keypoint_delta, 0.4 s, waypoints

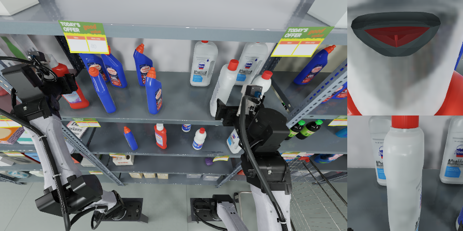R 214 351 351, -2 10 99, 100 0 2, 92. L -436 349 467, -24 23 94, 97 1 24, 77. Camera 898, 2 78 63, 100 -2 0

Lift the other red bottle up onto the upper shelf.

R500500500495500500504500500 L506502495464500491541502511
